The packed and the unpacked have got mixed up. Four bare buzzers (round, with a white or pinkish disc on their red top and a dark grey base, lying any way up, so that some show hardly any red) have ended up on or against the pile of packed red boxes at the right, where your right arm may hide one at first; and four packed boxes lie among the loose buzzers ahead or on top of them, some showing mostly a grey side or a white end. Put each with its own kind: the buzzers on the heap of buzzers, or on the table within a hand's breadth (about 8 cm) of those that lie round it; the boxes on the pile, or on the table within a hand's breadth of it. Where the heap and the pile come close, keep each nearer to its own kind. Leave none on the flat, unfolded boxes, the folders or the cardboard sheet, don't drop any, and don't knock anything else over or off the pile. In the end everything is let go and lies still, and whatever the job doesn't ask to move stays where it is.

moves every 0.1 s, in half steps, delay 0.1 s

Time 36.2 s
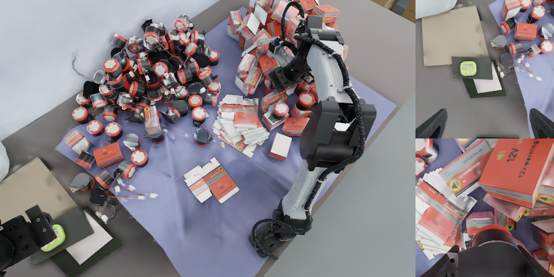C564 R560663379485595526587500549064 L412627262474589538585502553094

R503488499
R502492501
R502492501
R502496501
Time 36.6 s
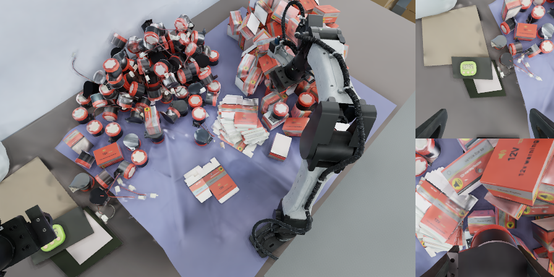C564 R560662378485595526587500549064 L412627262474589538585502553094

R502496501
R502496501
R502496501
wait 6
R489496495501498498500
R479494489501496498500
R459494479501492498500
R443492467500490500500
R430494457498488499500
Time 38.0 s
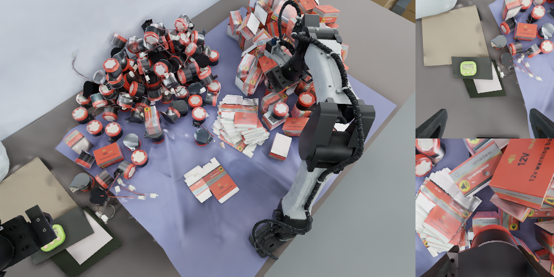C564 R555662376484596525585501552064 L412627262474589538585502553094

R426494456500490500500
R424500455498490499500
R426504456501492498500
R427506462501492498500
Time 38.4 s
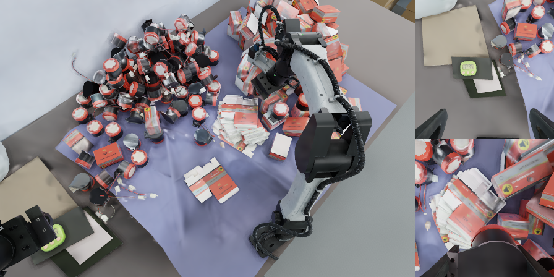C564 R543661370481596522581502559064 L412627262474589538585502553094

R428506464504492498500
R429506470506494499500
R429508470506494499500
R431510471506494499500
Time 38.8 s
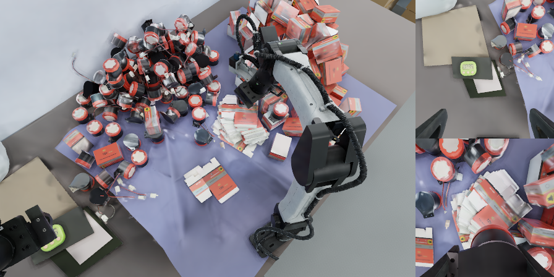C564 R530661363480596519576503565064 L412627262474589538585502553094

R430512473507494500500
R430514473507494500500
R430516473507494500500
R429516474507494500500
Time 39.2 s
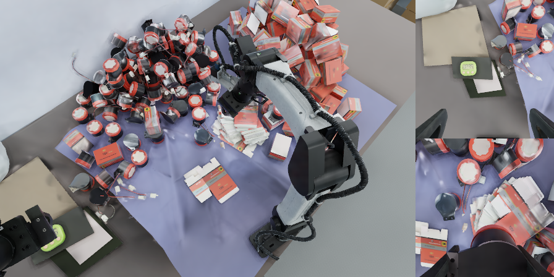C564 R518663356479596517570503571064 L412627262474589538585502553094

R429516474507494500500
R429516474509494501500
R429516474508494503500
R429518474506494501500
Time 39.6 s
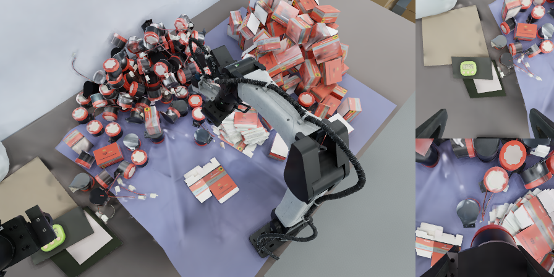C564 R506665350478596516565502576064 L412627262474589538585502553094

R428516476506496501500
R428522476506496501500
R425526477504494500500
R424532478504494500500
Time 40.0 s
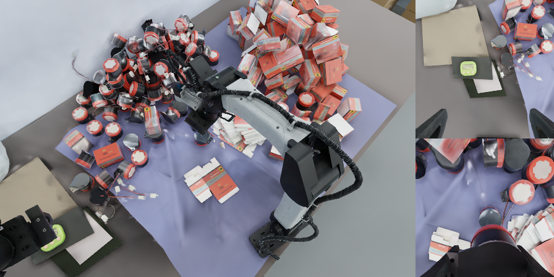C564 R494665343476596516559502581064 L412627262474589538585502553094

R423538480504494498500
R420540481504494498500
R418536484504494498500
R414528486506494501500
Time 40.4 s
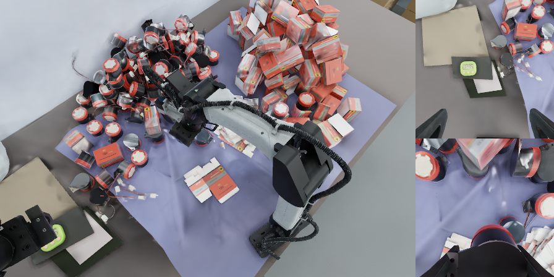C564 R483669336476596513553502585063 L412627262474589538585502553094

R413526488506494501500
R417536486506494501500
R417544486506492501500
R433564491504496500500
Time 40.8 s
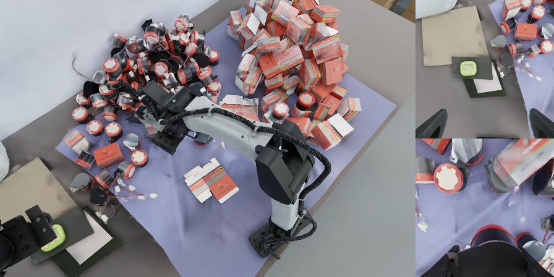C564 R471672331475596512546501589063 L412627262474589538585502553094

R443572497
R460560508505504503500
R475564510506506501500
R485570509504506500500
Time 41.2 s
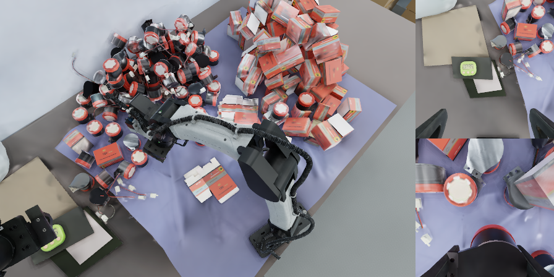C564 R463678329473596511544502590063 L412627262474589538585502553094

R491574506504504498500
R492572505
R492566505
R492558505
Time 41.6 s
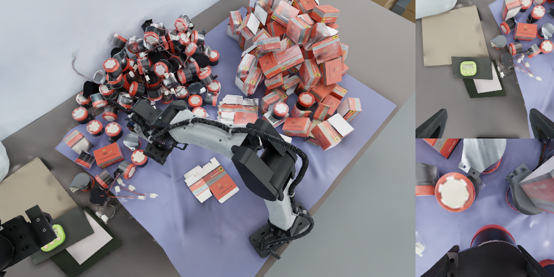C564 R463684329473596512544501590063 L412627262474589538585502553094

R494554506
R497554505
R498556503
R498558503
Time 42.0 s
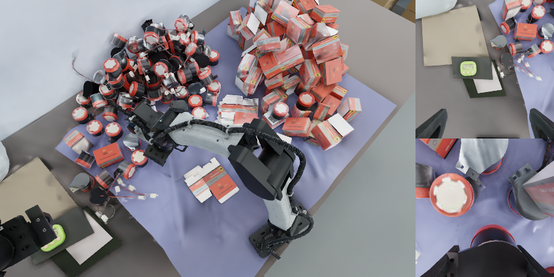C564 R462687329472595513544501590063 L412627262474589538585502553094

R501554503
R499548502
R501542503
R501538503
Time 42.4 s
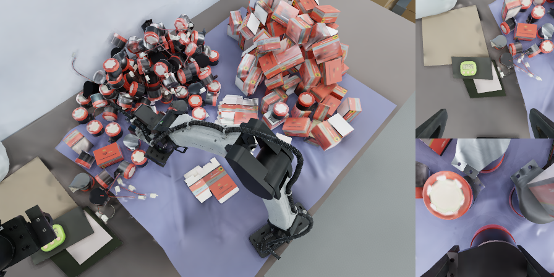C564 R462689329472595513544501590063 L412627262474589538585502553094

R502540501
R502540501
R503534499
R500520500
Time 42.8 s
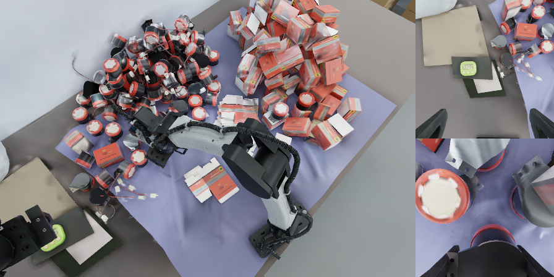C564 R462692329474596513545500589063 L412627262474589538585502553094

R499504502
R498496503
hold
hold
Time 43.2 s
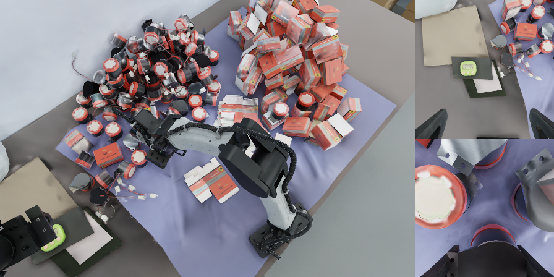C564 R462694330474596514546499589063 L412627262474589538585502553094

hold
R501498498500500500514
R501498498500500500512
R501498498500500500508
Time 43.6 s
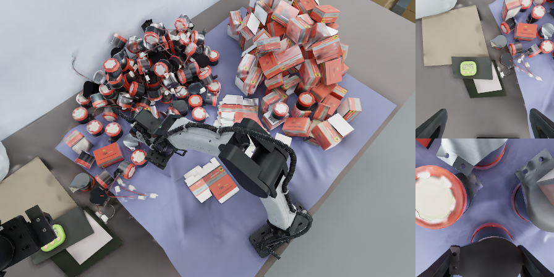C564 R462694330474596514546499589071 L412627262474589538585502553094

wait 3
R504476498
R508452495
R510424495
R511398493
R505380503502512504500
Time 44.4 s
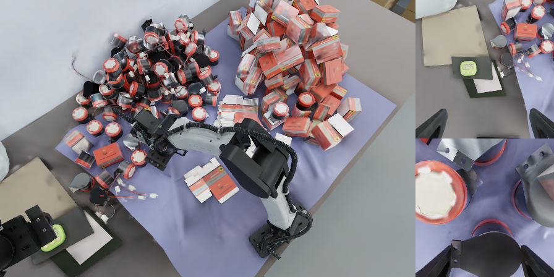C564 R463692329476596513546500589075 L412627262474589538585502553094

R502378508503522507500
R503392514502536504495
R507406516501546503495
R506414518501552503494
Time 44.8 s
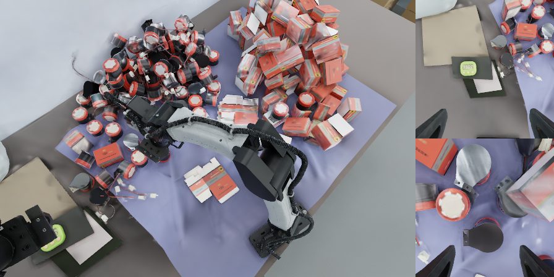C564 R461678332473595518555500584072 L412627262474589538585502553094

R506422520501556503500
R504432528502558501500
R504444535500558500500
R499476547498558496500
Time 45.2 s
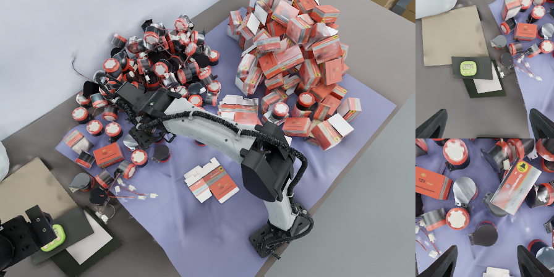C564 R458664336473592528575502567068 L412627262474589538585502553094

R503502549497554493500
R508516540496544491500
R514522535496540491500
R513516532500538493500
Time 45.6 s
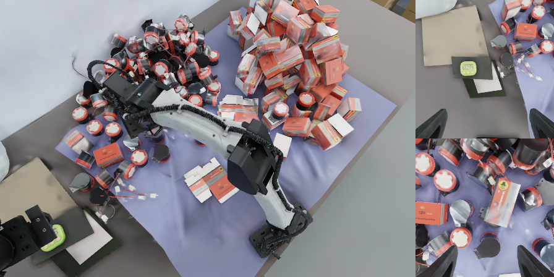C564 R454662342479592534588503548068 L412627262474589538585502553094

R510514532501536494500
R514512527501530494500
R514514523500524493500
R515514521500522493500
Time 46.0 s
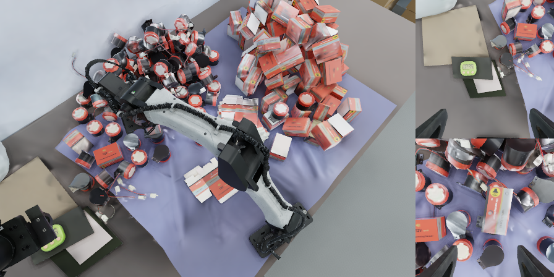C564 R453664346484591537594503534068 L412627262474589538585502553094

R512514522500520493500
R514516523500520493500
R515516521500520493500
R517514518500516493500
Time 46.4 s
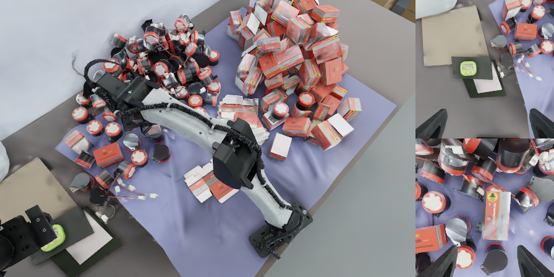C564 R452666348486591539596503526068 L412627262474589538585502553094

R519508514500512493500
R519506512500508493500
R519504512500506493500
R519504512500504493500
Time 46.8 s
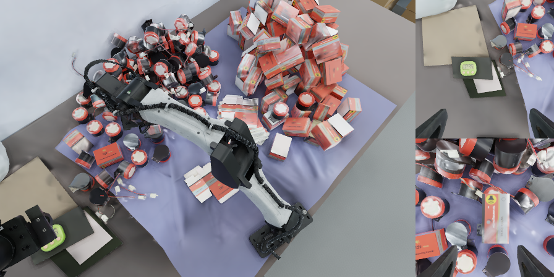C564 R452666349487591540597504523068 L412627262474589538585502553094

R519506512499504490500
R515506510500504493500
R513506506499502494500
R509504501
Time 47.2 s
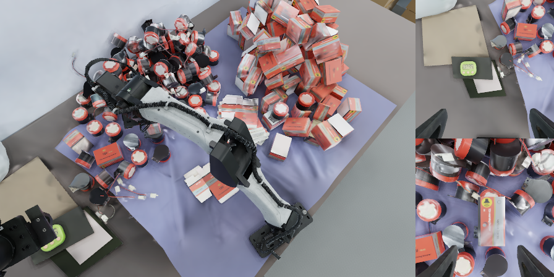C564 R453666350490591540598502521068 L412627262474589538585502553094

R506504499
hold
hold
hold
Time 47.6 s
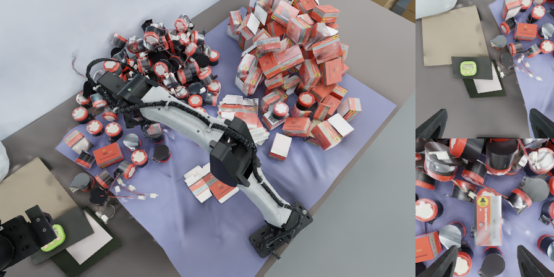C564 R454667350491591540598501520068 L412627262474589538585502553094

R500520507497498498500
R500538514492498495500
R501558522489498495500
R497566524489496495500
R492560521491494499500
R483556515493490503500
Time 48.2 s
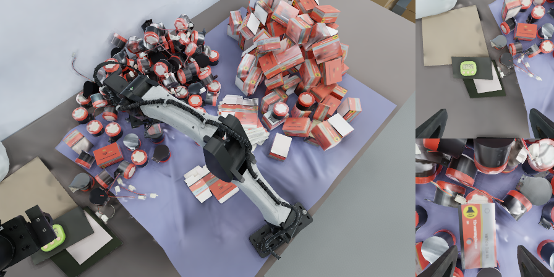C564 R457676354498593536598496517068 L412627262474589538585502553094

R476548511496490507500
R475544510496490510500
R474532507496492510500
R473522505496492510500
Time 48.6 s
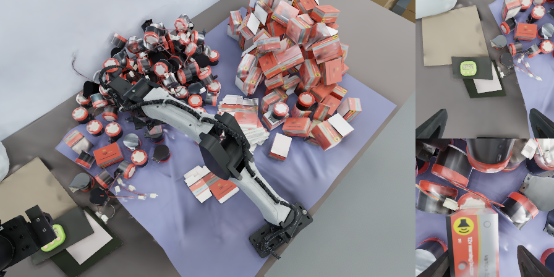C564 R457682356499594535598494518068 L412627262474589538585502553094

R476514501498492511495
R477508500498492511495
R477506500498492511490
R478500498497492508490
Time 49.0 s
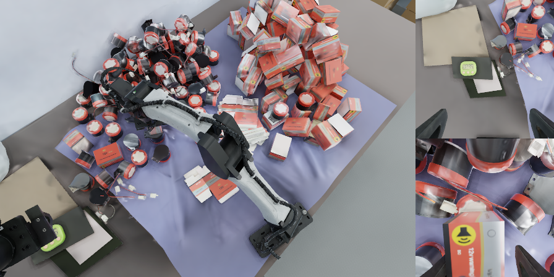C564 R457684357499594535598495519062 L412627262474589538585502553094

R482500498497494508490
R487500499499496506490
R491500499500498504490
R496500500499498502490
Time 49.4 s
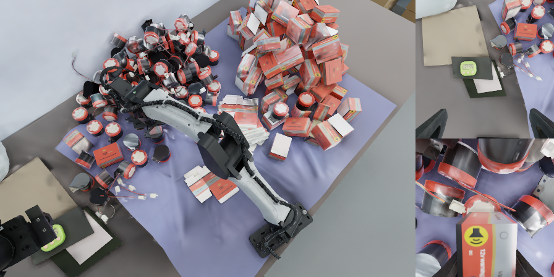C564 R454684357494594534598498521047 L412627262474589538585502553094

R501500498500500500490
R501500498500500500490
R501500498500500500490
R503500499500500500495
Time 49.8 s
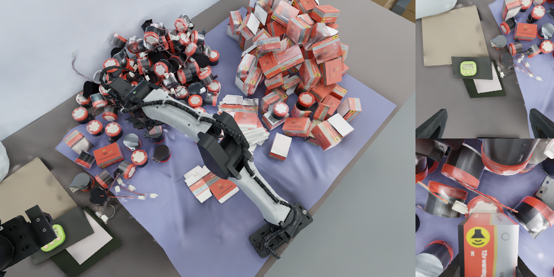C564 R454684357494594534598499522041 L412627262474589538585502553094

R503500499500500500495
R503488499500500500495
R503474499502500501505
R503450499
R501426498504500505500
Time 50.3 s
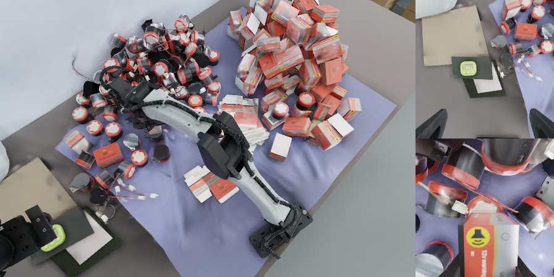C564 R454684357493594534598499522041 L412627262474589538585502553094

R501408498509500508500
R507410493510500511500
R514424490507500507500
R513426491507500507500
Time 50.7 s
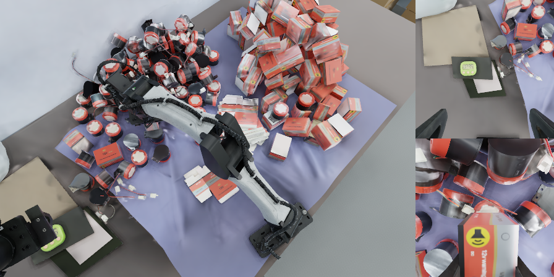C564 R453679358490593536598502522041 L412627262474589538585502553094

R509434494507500507500
R509446494507500504500
R509452494505500503500
R506448494507500504500
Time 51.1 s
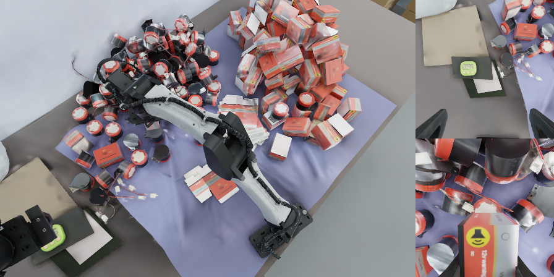C564 R453676357490593536598502522041 L412627262474589538585502553094

R505450496507500504500
R505462496
R506484499
R504502500
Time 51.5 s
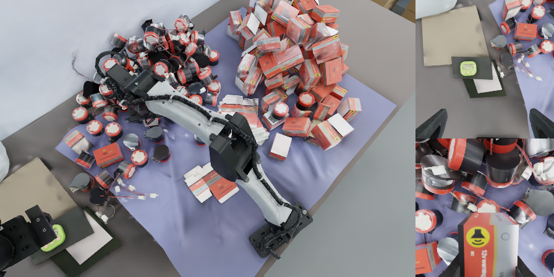C564 R454669357486591539597505522041 L412627262474589538585502553094

R503510502
R502508504
R501508506
R500508504
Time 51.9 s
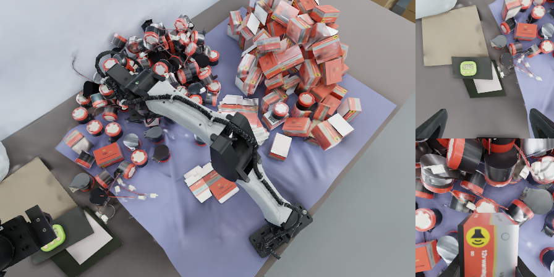C564 R454669357487591539597505522041 L412627262474589538585502553094

R498508503
R498508503
R499508502
R497508501
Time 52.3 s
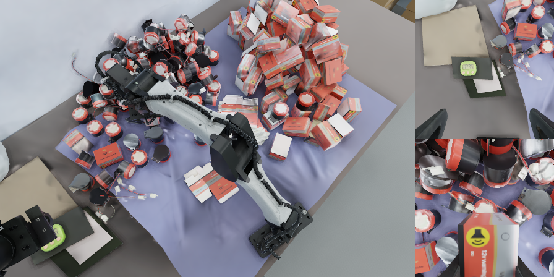C564 R455669357488591539598504522041 L412627262474589538585502553094

R497508501
R497508501
R497508501
R497508501
R497506501
R497506501
R497506501
R507500497498502499500
R516492493498504499500
R536476485498508499500
R553462476498512499500
R570440468499516502500
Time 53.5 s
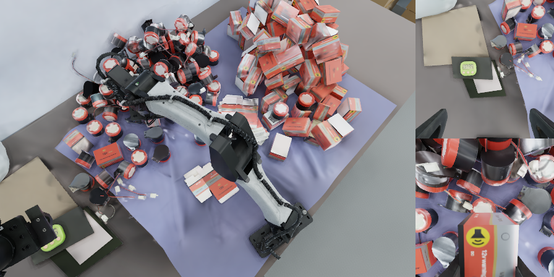C564 R456671356490592538598502521041 L412627262474589538585502553094

R578408466503518507500
R585396466505520508500
R591404467505522508500
R600428468501524503500
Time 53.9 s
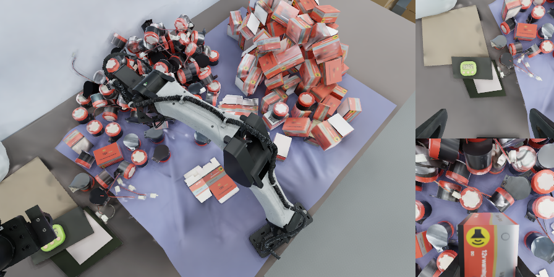C564 R464664351491592539599502517041 L412627262474589538585502553094

R605444464499524502500
R607454465497524501500
R608454464499522502500
R607456465501522503500
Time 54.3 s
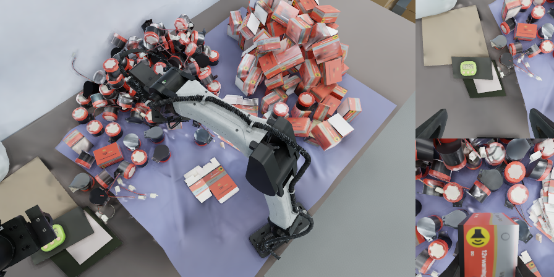C564 R477658347495592539600502508041 L412627262474589538585502553094

R608462464501522503500
R607470465501522503500
R607478465499522502500
R606484467499522502500
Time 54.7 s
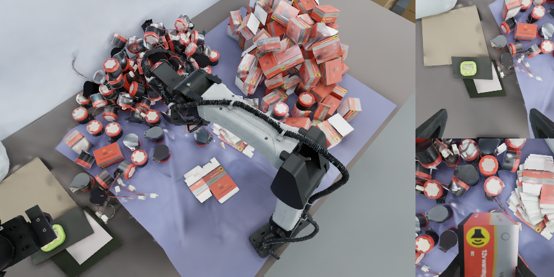C564 R491655343498592539600502500041 L412627262474589538585502553094

R606486467501522503500
R604488466501520503500
R602488465501520503500
R599490465501518503500
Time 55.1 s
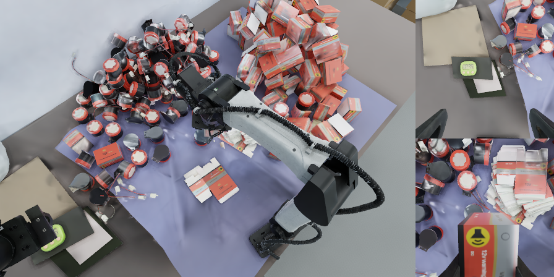C564 R506655339503593537600501491041 L412627262474589538585502553094

R599494465501518503500
R599496463499516502500
R597496462499514502500
R594496460499512502500
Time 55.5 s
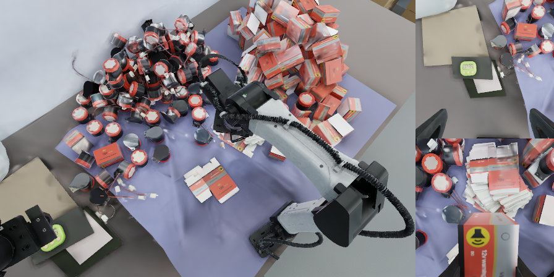C564 R521655336506592538598501481041 L412627262474589538585502553094

R593500457496510502500
R591502456496510502500
R588504454493508503500
R582506452493506503500
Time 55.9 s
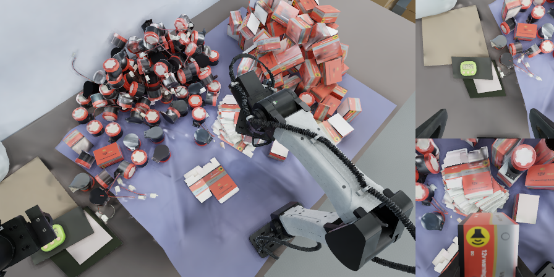C564 R536655334511592539596501471041 L412627262474589538585502553094

R580508451492506505500
R578510450492504505500
R577512449491504506500
R572512448493502507500
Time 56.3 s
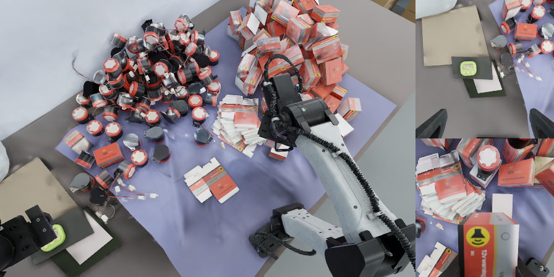C564 R552655330515592536593500462041 L412627262474589538585502553094

R568512451493502507500
R566512451494500506500
R562512454496498507500
R561512455496498507500
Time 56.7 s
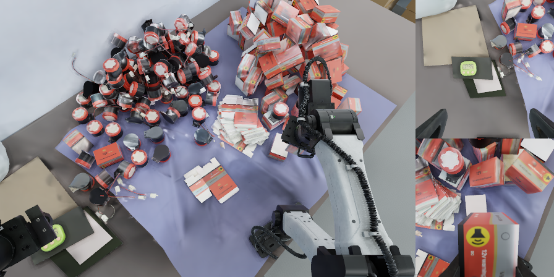C564 R567656325519593533589498454041 L412627262474589538585502553094

R558510461497498508500
R556510464499496509500
R555510468501496510500
R555510473504496509500
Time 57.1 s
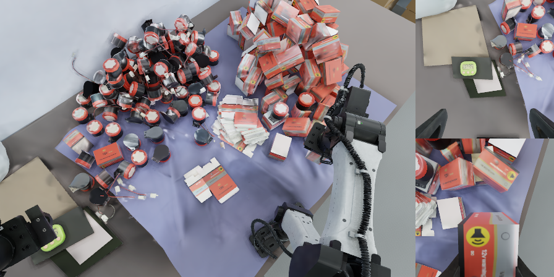C564 R581657319522594528584496446041 L412627262474589538585502553094

R555512480505496508500
R556518490506496506500
R560520498508498505500
R557534507511496505500
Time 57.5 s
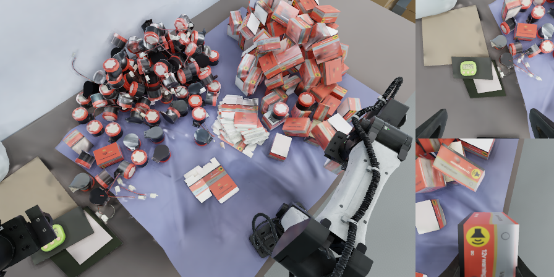C564 R594659313522595522580495441041 L412627262474589538585502553094

R551548513512496503500
R532564525513492501500
R522572533516490501500
R513572539517492499500
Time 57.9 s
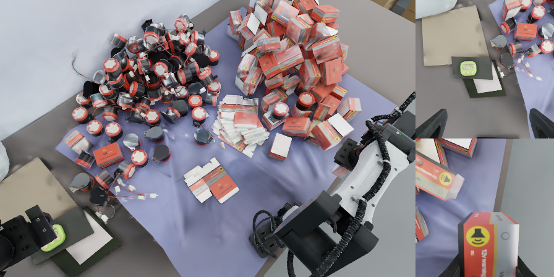C564 R602669311520596519579496439041 L412627262474589538585502553094

R515570540518494497500
R512558538518496497500
R510548537518496497500
R506538532518496497500
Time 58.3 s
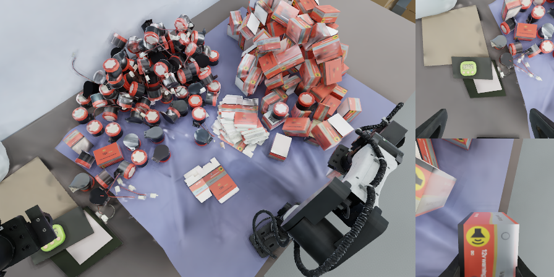C564 R603681313519596519580496440041 L412627262474589538585502553094

R502536527518496497500
R497524524517496499500
R496522521516496501500
R498518522516496501500
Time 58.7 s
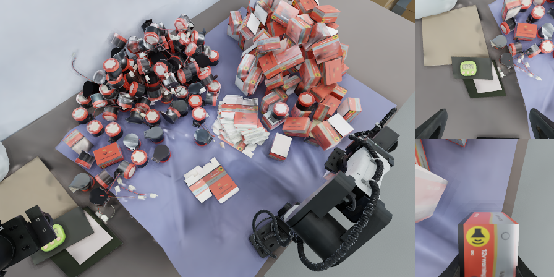C564 R604687314521595521580495440041 L412627262474589538585502553094

R494520520513496501500
R491518518512496503500
R491516518512496503500
R492516516512496503500
